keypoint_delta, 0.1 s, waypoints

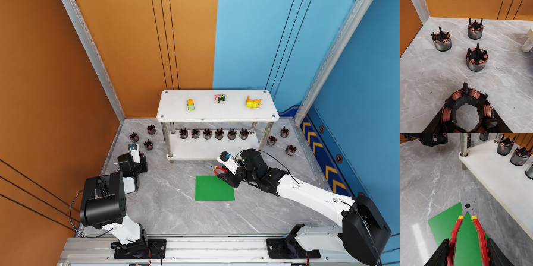R 96 722 399, -67 62 42, 53 -1 85, 46. L -312 809 525, -6 50 86, 100 0 7, 49. Camera 874, 0 76 66, 100 0 0

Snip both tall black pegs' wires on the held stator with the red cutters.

R502457513494497447458499453 L555467459528486490612486514
